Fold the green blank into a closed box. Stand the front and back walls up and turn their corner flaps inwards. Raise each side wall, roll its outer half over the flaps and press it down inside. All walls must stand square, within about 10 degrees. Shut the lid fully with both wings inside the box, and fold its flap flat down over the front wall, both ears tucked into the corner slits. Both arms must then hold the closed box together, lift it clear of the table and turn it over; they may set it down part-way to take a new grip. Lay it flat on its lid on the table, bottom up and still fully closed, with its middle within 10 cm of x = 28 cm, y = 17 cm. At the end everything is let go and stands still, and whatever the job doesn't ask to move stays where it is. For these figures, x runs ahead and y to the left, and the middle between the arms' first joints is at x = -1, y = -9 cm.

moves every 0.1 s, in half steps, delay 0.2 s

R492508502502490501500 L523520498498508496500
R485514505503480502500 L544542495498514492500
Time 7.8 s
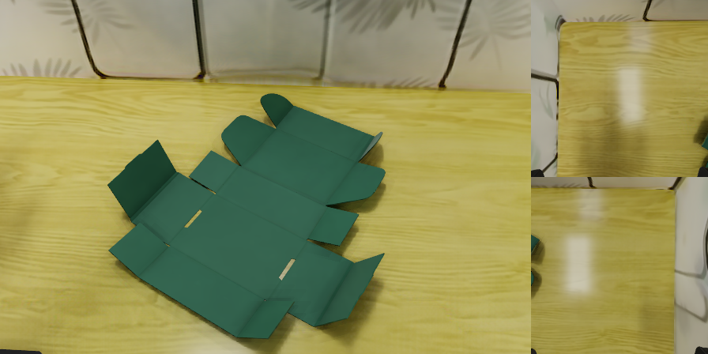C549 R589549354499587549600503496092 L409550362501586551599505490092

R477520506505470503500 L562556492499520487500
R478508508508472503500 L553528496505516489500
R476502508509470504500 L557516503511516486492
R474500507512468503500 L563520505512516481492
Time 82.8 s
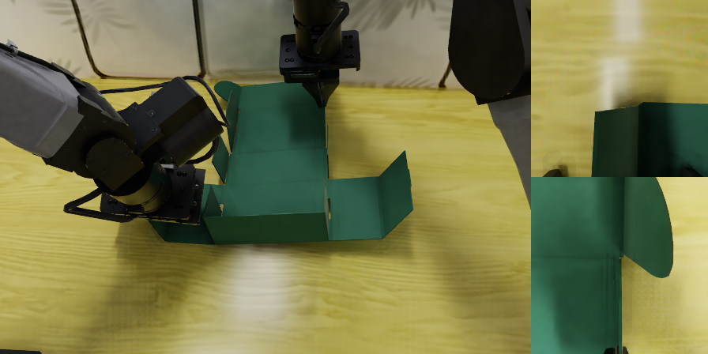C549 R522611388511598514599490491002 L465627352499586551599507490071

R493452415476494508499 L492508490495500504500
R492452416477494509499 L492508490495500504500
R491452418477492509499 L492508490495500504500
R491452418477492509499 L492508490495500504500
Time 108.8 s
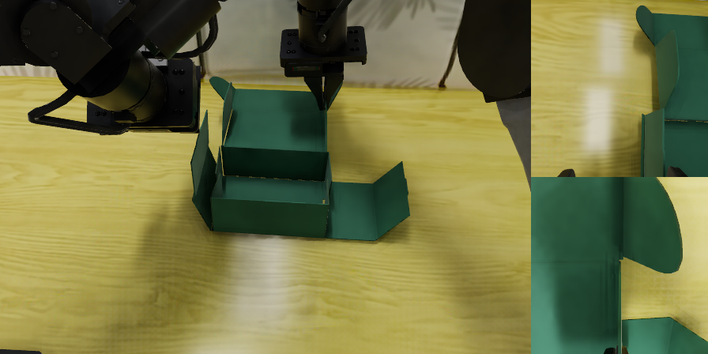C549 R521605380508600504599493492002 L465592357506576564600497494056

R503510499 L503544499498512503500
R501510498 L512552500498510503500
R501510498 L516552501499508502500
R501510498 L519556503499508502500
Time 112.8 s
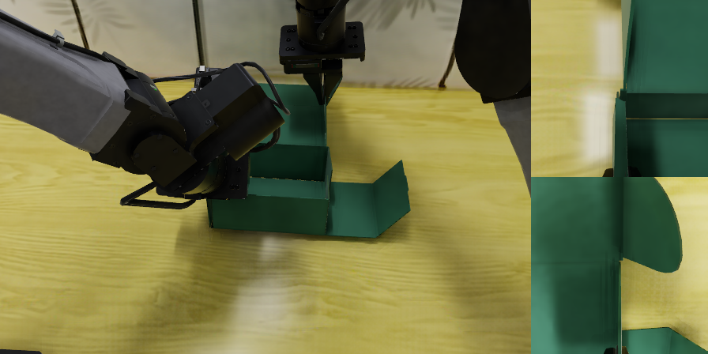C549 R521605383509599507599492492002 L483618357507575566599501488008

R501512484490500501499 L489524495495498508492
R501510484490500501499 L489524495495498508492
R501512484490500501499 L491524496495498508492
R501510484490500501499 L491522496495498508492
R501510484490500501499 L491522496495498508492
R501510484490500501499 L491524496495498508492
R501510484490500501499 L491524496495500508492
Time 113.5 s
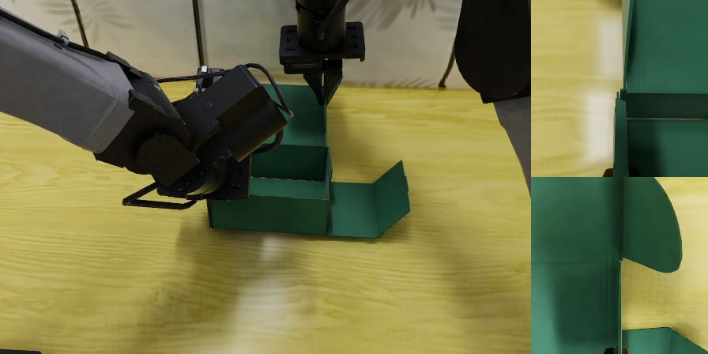C549 R521605383509599507599492492002 L483618357506575566599502489008

R501510484490500501499 L491522496495500508492
R501510484490500501499 L489524495495500508492
R501510484490500501499 L491524496495500508492
R501510487490500501516 L491520496495500508492
R500508488490500501516 L492516497495500508492
R500502488491500503529 L494514498493500507492
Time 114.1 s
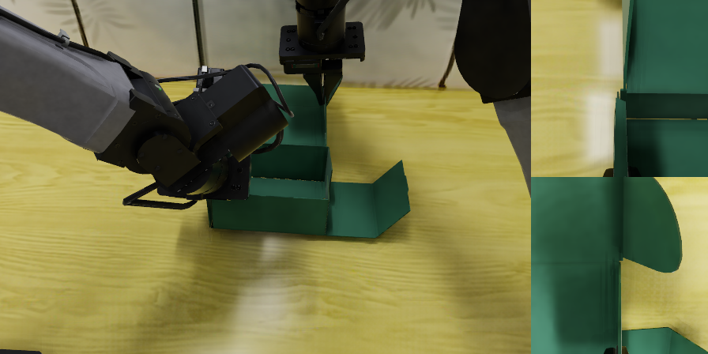C549 R520607383509599506599491492011 L483618357506575566599502489008

R501476491495500504518 L496510500494500506492
R505432484506500513525 L497510498494500506492
R512404477513500520516 L497510498494500506492
R521380468517500525508 L497510498494500506492
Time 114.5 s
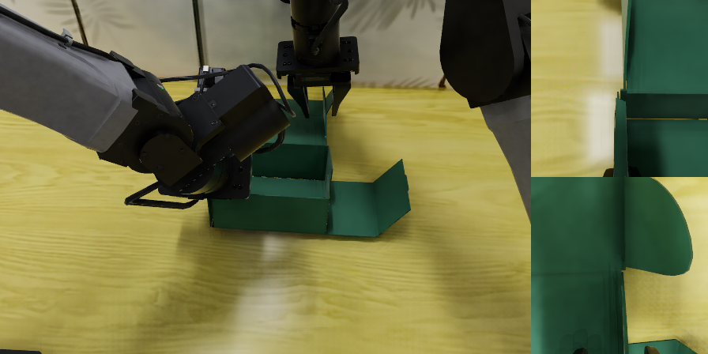C549 R521611383510599505599490493046 L483618357505575566599503489008

R515370474519502526500 L497510498495500504492
R519396463521500530508 L497510498495500504492
R532442440515500529508 L497510498495500504492
R540472426509498527500 L497510498495500504492
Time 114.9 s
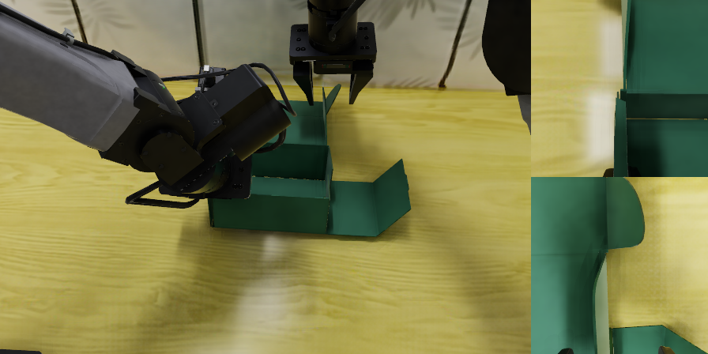C549 R524601382504599513600497491054 L483618357505575566599503489008

R536472437514498530507 L495510497
R530468446522498533507 L495508497
R526466448522498533500 L493508496
R526468448522498533508 L493508496
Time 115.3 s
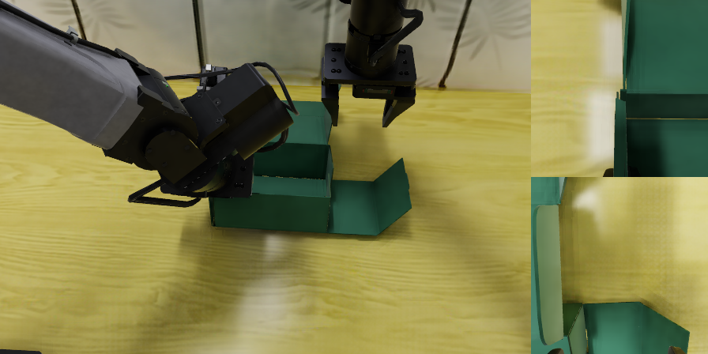C549 R534605369500599513599501490064 L484618358504575566599503490008

R526472448522496533508 L494508494
R525476447518496531500 L495508497
R508494450517496530500 L495508497
R491510459514494530500 L496508495
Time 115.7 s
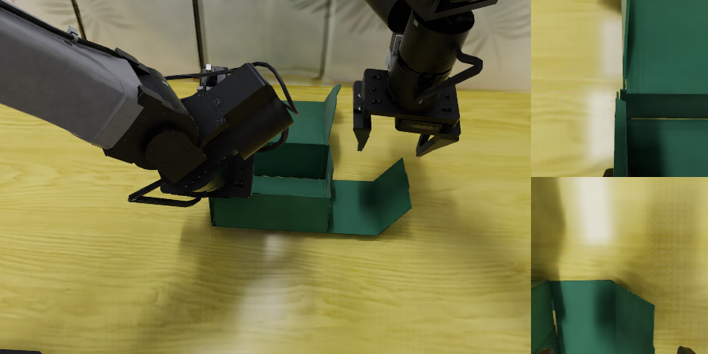C549 R544608358493598519599510488072 L484618358504575565599503490008

R481516464512494526500 L496508495
R477512480511494524500 L496508495
R476502497512496522500 L496508495
R475490503513496520500 L495508497
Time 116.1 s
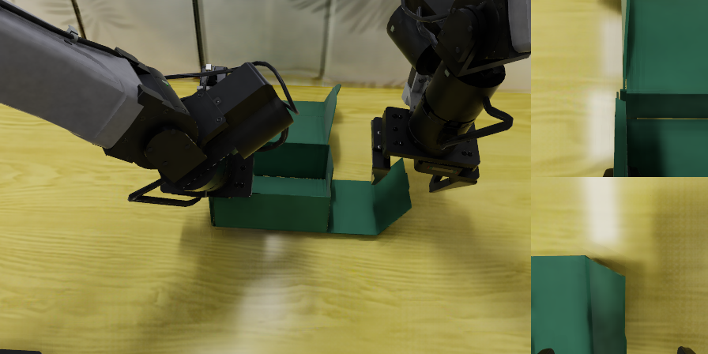C549 R545616352488597520598514489072 L484618358504576565599503490008

R477492499510496518500 L496508495
R479494496506496516500 L496508495
R479498491505496515500 L496508495
R480500490503496514500 L496508495
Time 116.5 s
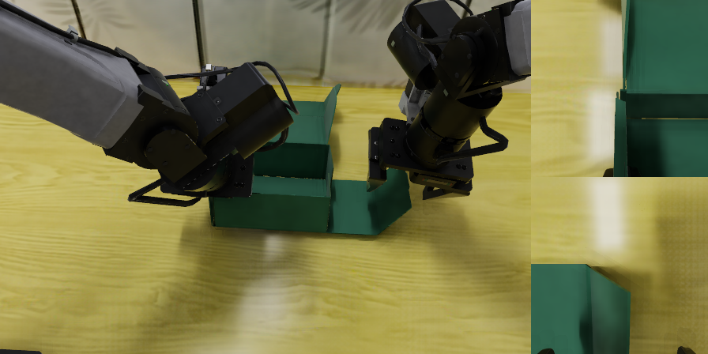C549 R544618354486596524598517490072 L484618358504576565599503490008

R481500488500496514500 L495508497
R481496488499496513482 L495508497
R480492487499496513482 L495508497
R478490486500496512471 L495508497
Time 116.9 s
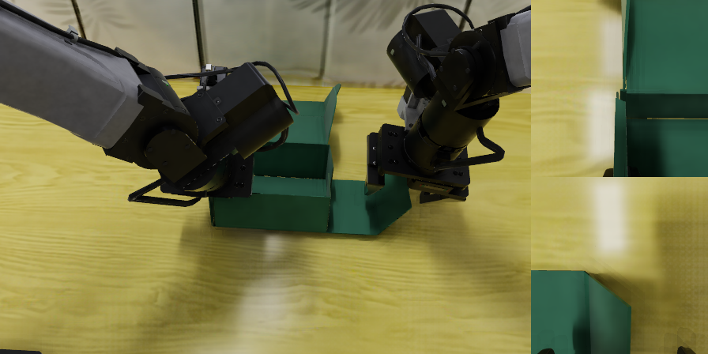C549 R544621354485596525598518490063 L484618358504576565599503490008

R478490486500496512480 L495508497
R479490484498498511474 L495508497
R478490483497496512483 L495508497
R476488482497498512474 L495508497
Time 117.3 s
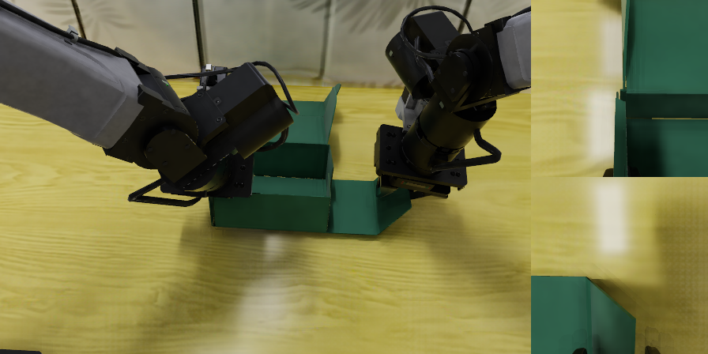C549 R543621355485595526598518490026 L484618358504576565599503490008

R478486483497498512482 L495508497
R489488484498500506495 L495508497
R497488479495500504500 L495508497
R499488480495500504500 L495508497
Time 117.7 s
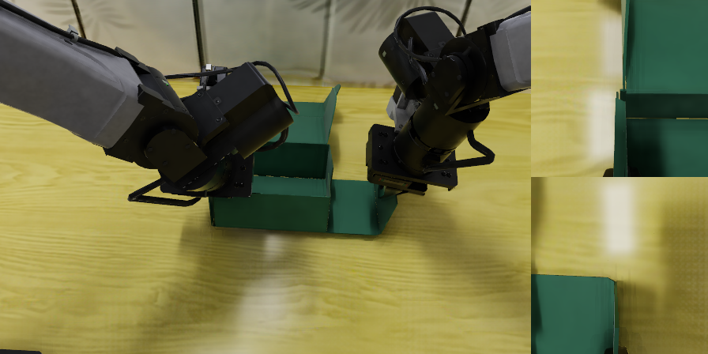C549 R540621355481595526597522492002 L483618358504576565599504490008

R499488480495500504500 L495506497
R499488480495500504499 L495506497
R497488482 L495506497
R496488483 L495506497
R496488483 L495506497
R498492484 L495506497
R500498486 L495506497
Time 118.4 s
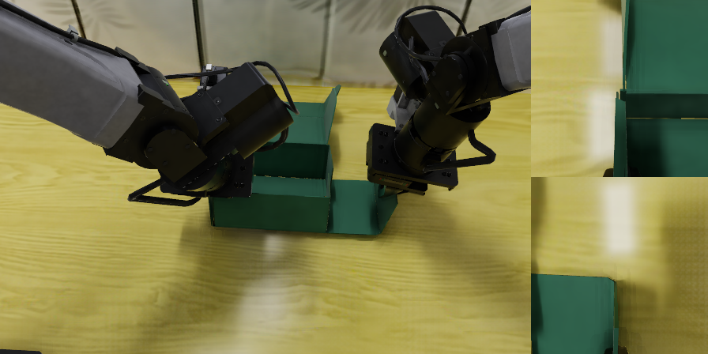C549 R540620355480594527597523491002 L483618358504576565599504489008

R500502488 L495506497
R502504489 L495506497
R502504489 L495506497
R501504491 L495506497
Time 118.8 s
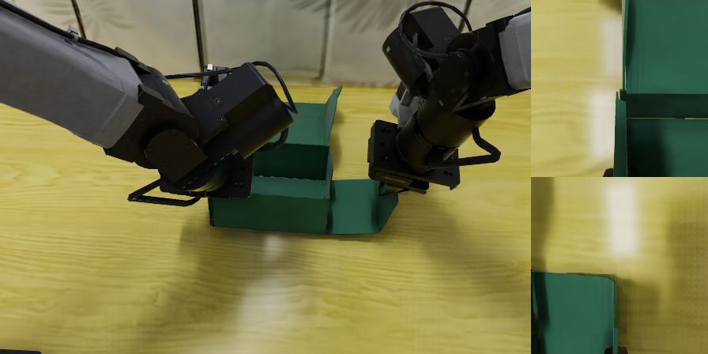C549 R540619354480594527597524490002 L483618358504576565599505488008

R501504491 L495506497
R501504491 L495506497
R503504492 L495506497
R501504491 L495506497
R503504492 L495506497
R503504492 L495506497
R503504492 L495506497
R495488497 L495506497
R488470500498500499500 L495506497
R480454501496500495500 L495506497
R473442502497500491499 L495506497
R461440501497500491499 L495506497
R457444501497502491499 L495506497
R450454501496502488500 L495506497
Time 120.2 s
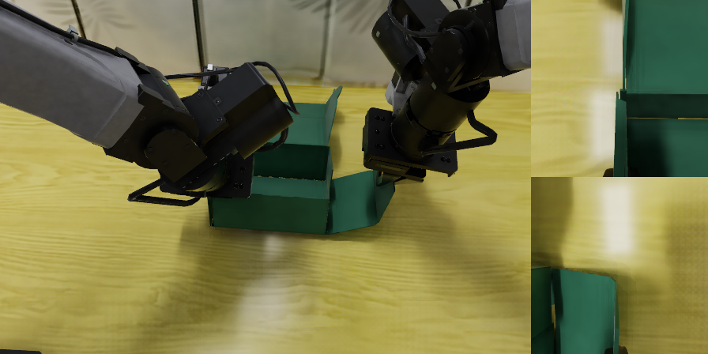C549 R537612355484595526598520491002 L483618358504576565599505488008

R448466503495500485499 L495506497
R451478502495500482499 L497506498
R451484502495502485499 L497506498
R451490502496502488499 L497506498
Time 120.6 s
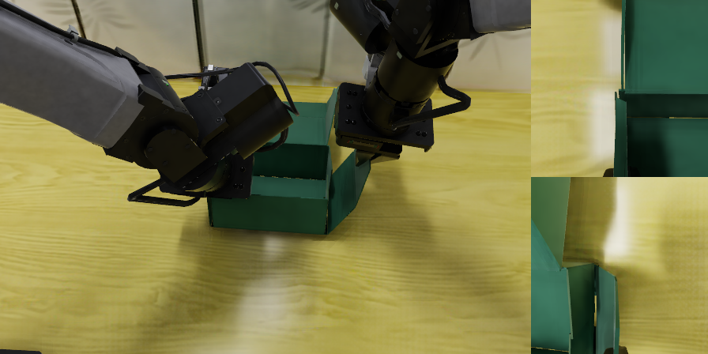C549 R529606356489596527599514491002 L483618358504576565599505488008

R451494499495502492499 L497506498
R462496500496502495499 L497506498
R472498499 L497506498
R479498499496502502521 L497504498
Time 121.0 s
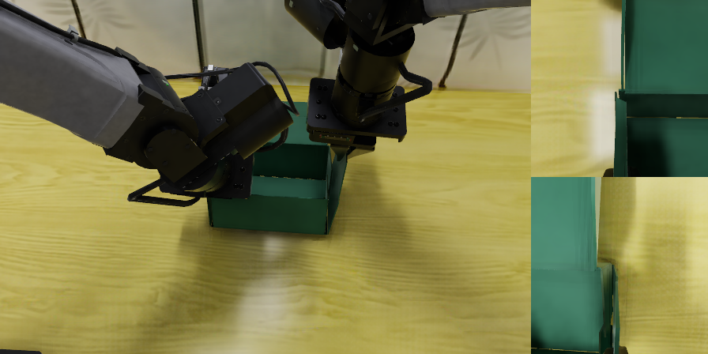C549 R524604356496596526599507491002 L483618358504576565599505488008

R479498499496502502521 L497504498
R478496505500504504514 L497506498
R476492534509508508500 L497506498
R481490545515510510500 L497506498
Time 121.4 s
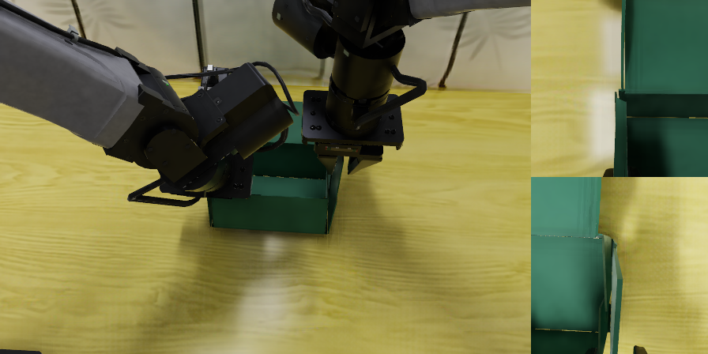C549 R523606350498598518600503495021 L483618358504576565599504489008

R485492538513508509500 L497504498
R494468527509506508517 L497506498
R503442518503504507517 L497504498
R518410509500502504526 L497506498
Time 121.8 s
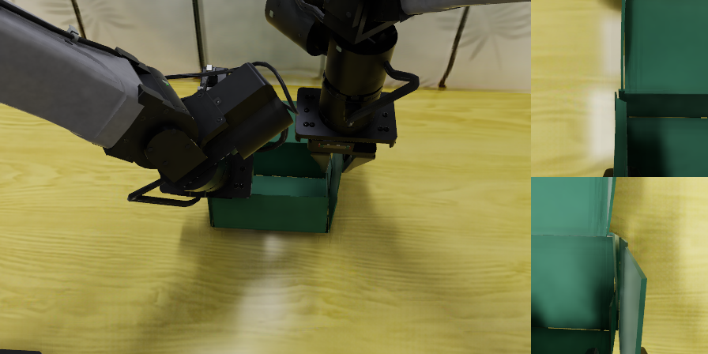C549 R522604352496598520600505492030 L483618358504576565599504489008

R537396491494500501518 L497504498
R537424479491498499509 L497504498
R532452476494496498500 L497504498
R522476476494496498500 L497506498
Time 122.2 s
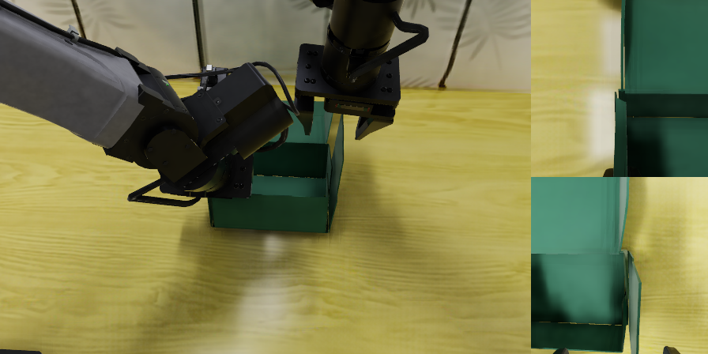C549 R523591356494598520599508489056 L483618358504576565599504489008

R516484482 L497506498
R512482489 L497504498
R510482492 L497504498
R508482495 L497504498
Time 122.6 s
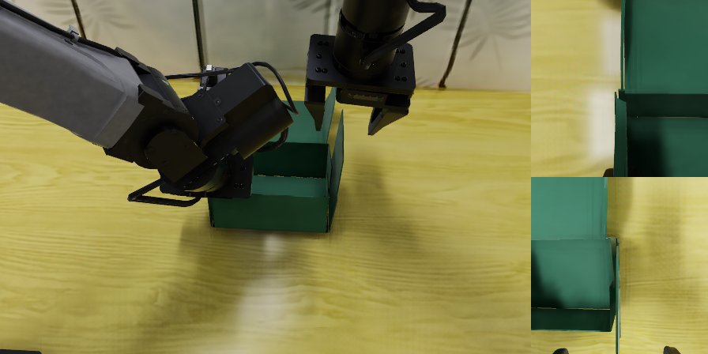C549 R524591354495598517599506489056 L483618358504576565599504489008

R506486499 L497504498
R503492499 L497504498
L497504498
L497504498
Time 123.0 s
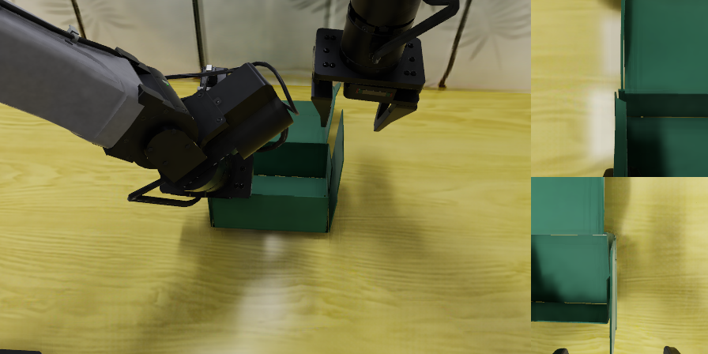C549 R525589353494598518599508490056 L483618358504576565599504489008

L497504498
L497504498
R529504500499498502500 L497504498
R557506496 L497504498
R578510493498496503500 L497504498
R560524491 L497504498
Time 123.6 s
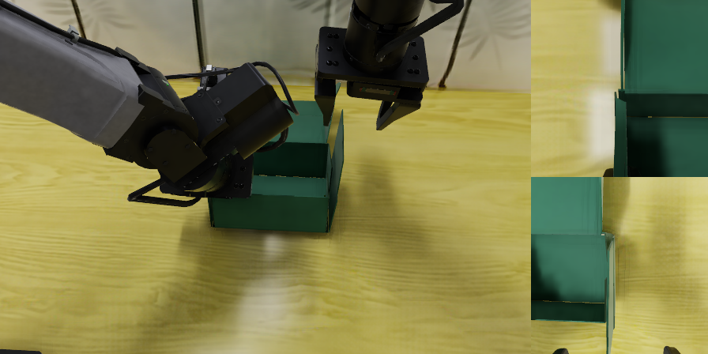C549 R531588353493598518599508490056 L483618358504576565599504489008

R532538494499492502500 L497504498
R505568496498492499500 L497504498
R493588503 L497504498
R490576508503498499500 L497504498
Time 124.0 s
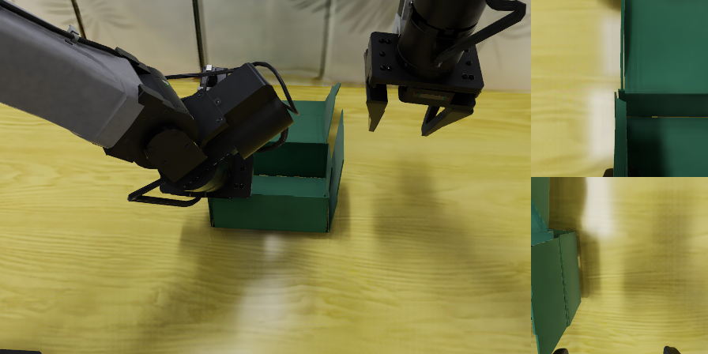C549 R538592351494599516599507491056 L483618358504576565599504489008

R470550514 L497504498
R450530518 L497504498
R440528516 L497504498
R434526514 L497504498
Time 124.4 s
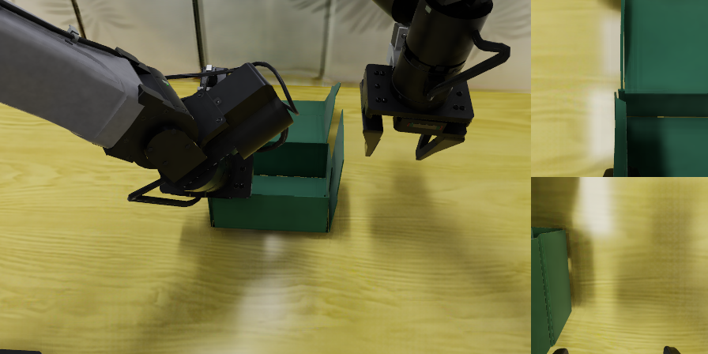C549 R537598351493599516599508492056 L483618358504576565599504489008

R438524519 L497504498
R443526518503506499500 L497504498
R449532517504506498500 L497504498
R450534515504506498500 L497504498
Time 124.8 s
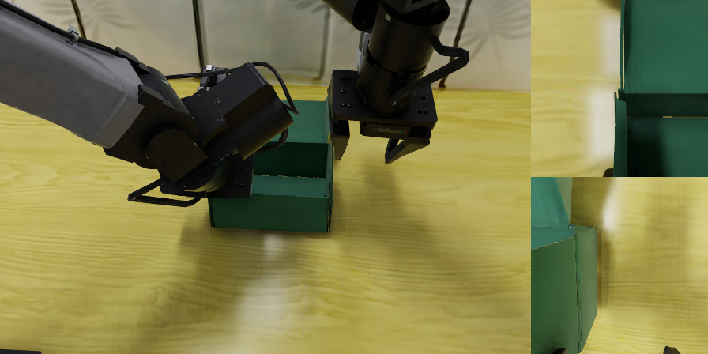C549 R527601351493599515599508494056 L483618358504576565599504489008

R455546514503506495500 L497504498
R463556517504506493500 L497504498
R473564516504506493500 L497504498
R482566517506506494500 L497504498
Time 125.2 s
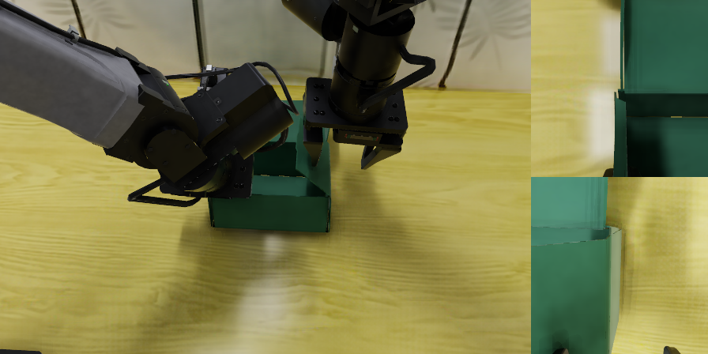C549 R522605352493599514600508494056 L483618358504576565599504489008

R490554512506506494500 L497504498
R501558506503504492500 L497504498
R506560502501504491500 L497504498
R510562499501504491500 L497504498
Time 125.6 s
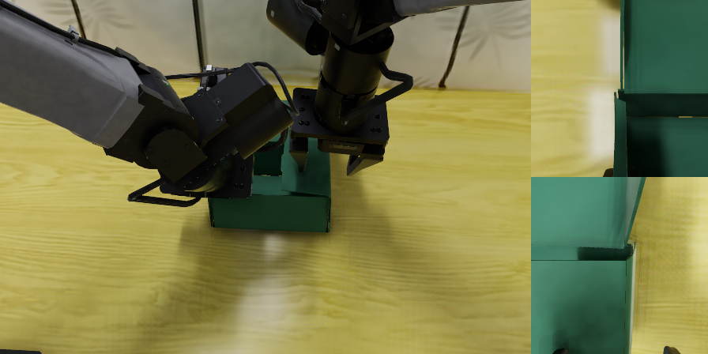C549 R520608353492598516599509493056 L483618358504576565599504489008

R510556499501504491500 L497504498
R514550500501504491500 L497504498
R518548502501504491500 L497504498
R521548501501504491500 L497504498
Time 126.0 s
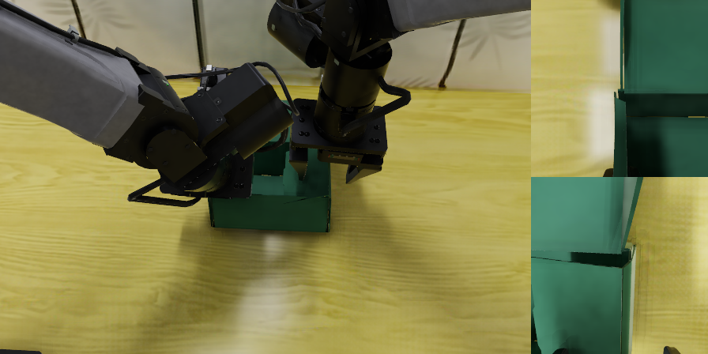C549 R520611353492598516599509493056 L483618358504576565599504489008

R517542499499502490489 L497504498
R513536501499502490489 L497504498
R511532502500502488483 L497504498
R511532502500502488489 L497504498
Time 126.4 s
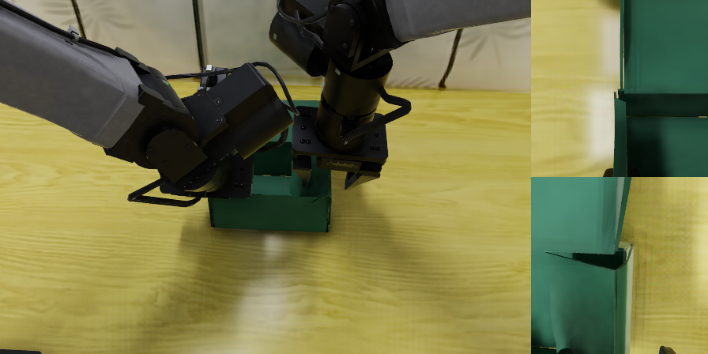C549 R521613352492598516599509493045 L483618358504576565599504489008

R509532504500502488483 L497504498
R508530503500502488488 L497504498
R507530504500502486483 L497504498
R505524503500502488488 L497504498
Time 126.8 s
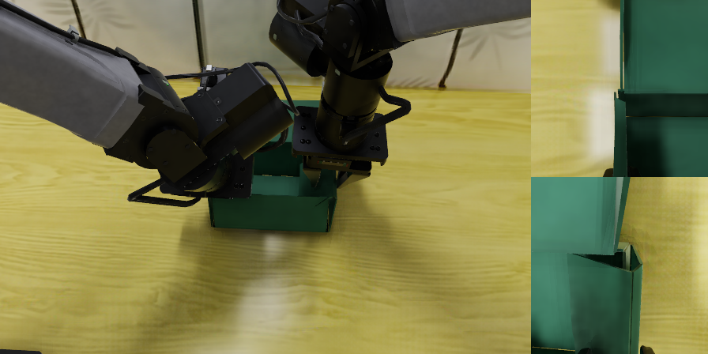C549 R521615353494599516599508493020 L483618357504576565599504489008

R502512504501502491483 L497504498
R498502503503502495488 L497504498
R498500503502502497493 L497504498
R498498503502502497493 L495504497
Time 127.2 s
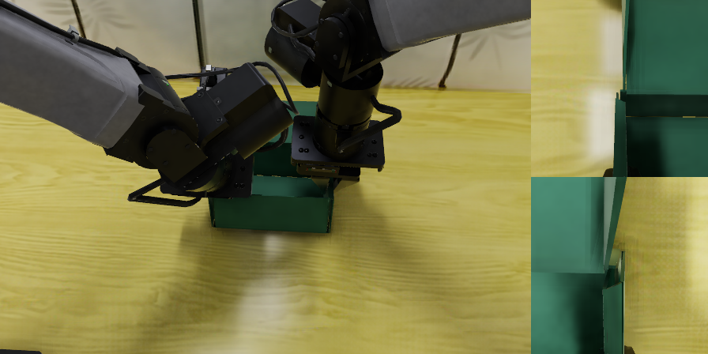C549 R522617353497599516600504492008 L483618358504576565599503490008

R497498501502500497493 L495504497
R496498502 L495504497
L495504497
L495504497
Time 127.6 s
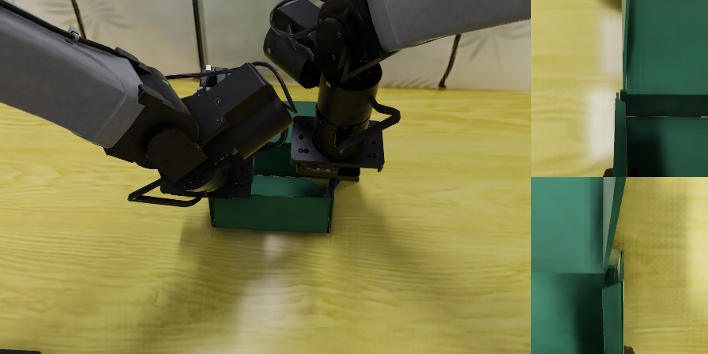C549 R522617353498599516600503492008 L483618358504576565599503490008

L497504498
L495504497
L495504497
L497504498
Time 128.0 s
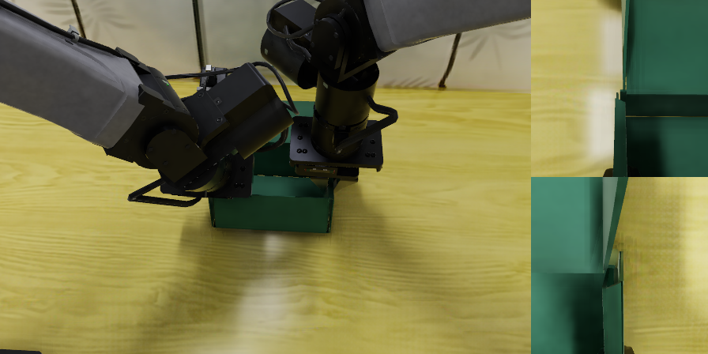C549 R522617353499599516600502492008 L483618357504576565599503490008

L497504498
L497504498
L497504498
L497504498
L497504498
L496504500499500502514
L497502501
L499500502499502502512
L509492501
L507450493504508500500
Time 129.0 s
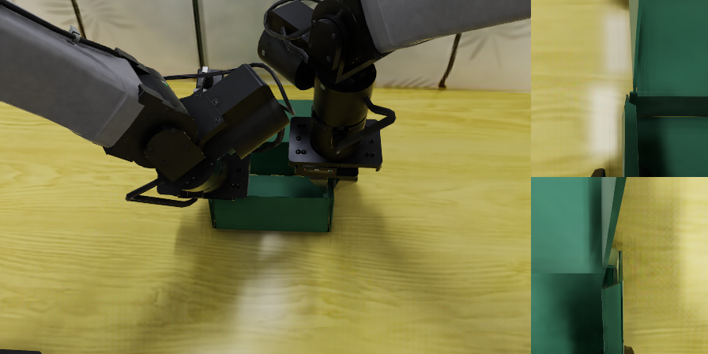C549 R522617354500598517600501493008 L482619358503577563599504491021

L505406484508512503500
L500408512514526504495
L503412547523536505494
R515502503500504496493 L513424580531546501491
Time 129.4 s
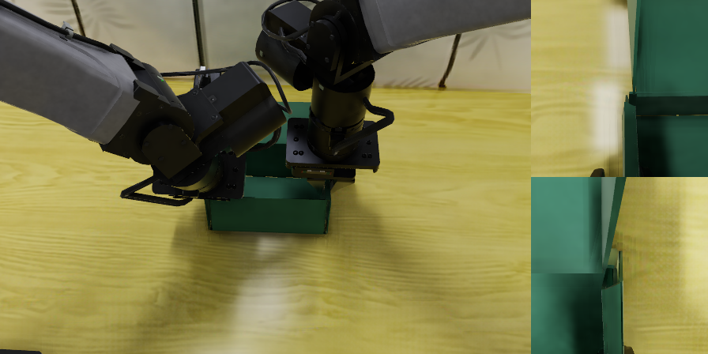C549 R518616353496598517600505494008 L479616356503579561598509485019

R524506496498504492493 L513432599539548499494
R528508487495500490493 L508434610543550499493
R527510480491492487493 L500436614546552506494
R528510468485486486493 L495436615549554513487
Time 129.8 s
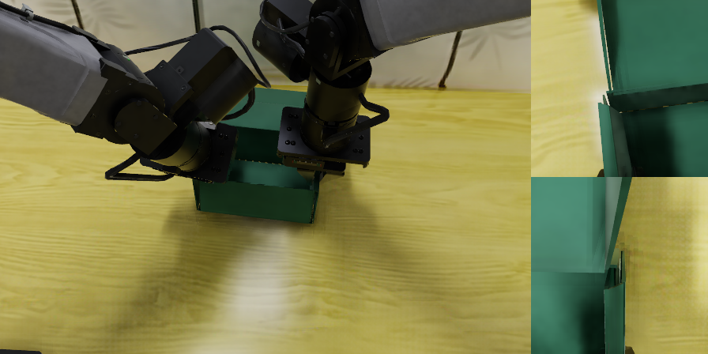C549 R517615358494597525598510484008 L480615367518575563594506465014

R531514456480476483493 L492442616550556518487
R540520442475470479492 L510462592551558521487
R545524434470466476490 L527476569552558526490
R545524427469464475489 L528476549554554527490
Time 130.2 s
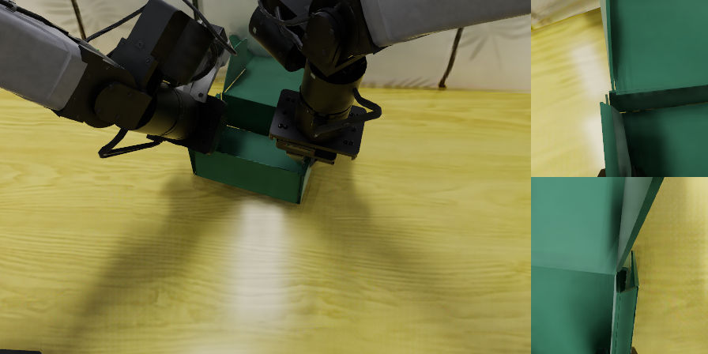C549 R516614362493594532596515477012 L481613378532569565586506450014

R544524424467462477487 L527470536553554529490
R541520424466462478486 L525466528551556528490
R540520426468462479486 L526468522550558530490
R540520426468462479490 L529474514547560530490
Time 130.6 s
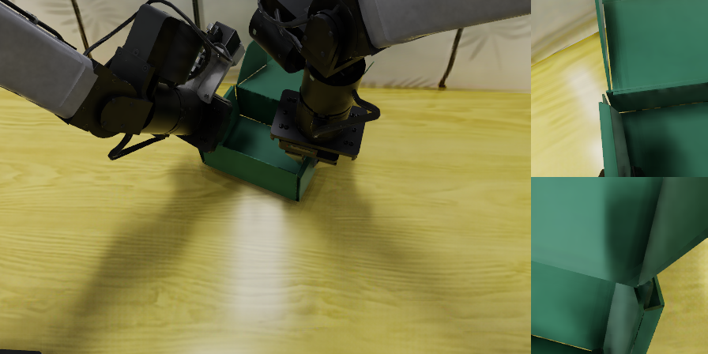C549 R516614362494595532596514476016 L485613382540562568579514440013

R540520426468460479490 L531478508548562533490
R540520426469458478490 L528480504547566535490
R540520426469458478490 L526480500548568536490
R542520427470456476490 L498470484549574539490
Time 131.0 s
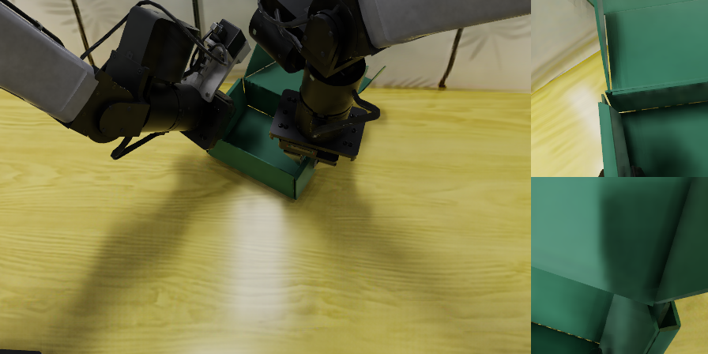C549 R516614362493595531595516473018 L487612385548555568572520433013

R544520428470454473490 L472460473552578541490
R553520429472454470490 L473458468551576540490
R570522431472456463490 L491460444556584543490
R590526434474458455490 L510472418559592545490
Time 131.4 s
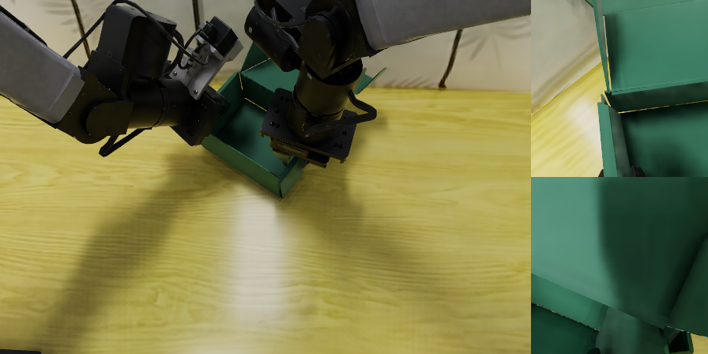C549 R509614361482594529594525476020 L482609386553551567566525429014

R604528438475460450490 L521480397563600546490
R609528442477462447490 L529482378566608545485
R613528447480464447490 L533484360568616546484
R620528451482464443490 L541486341571626548483
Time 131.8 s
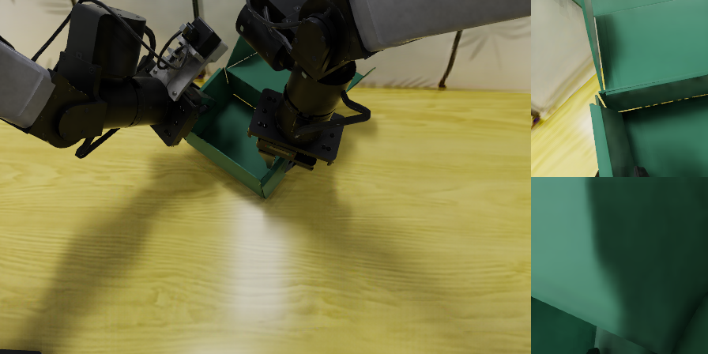C549 R506614359478594526593528478020 L479607384556549567561531427017

R622528455482466443490 L544488343570624547483
R625528457485466443490 L546490347567624548490
R627528458486466441490 L548490348565622547490
R627528458486466441490 L548490348565622547490
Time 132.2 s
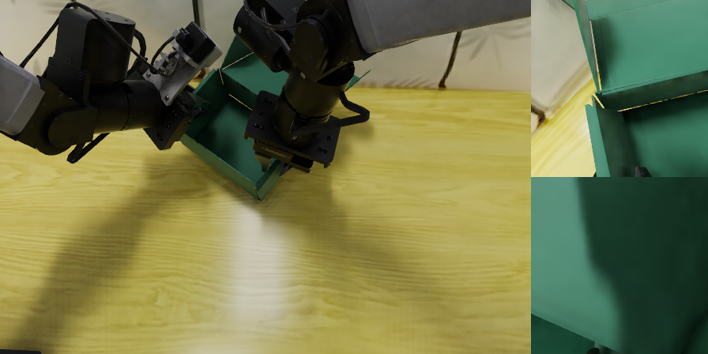C549 R505614358476594525593529479020 L478607383556547568559534427019

R629528459486466441490 L550492349563622546490
R629528459486466441490 L549492351563622546490
R629528459486466441490 L549492351563622546490
R629528459486466441490 L550492352563620546490
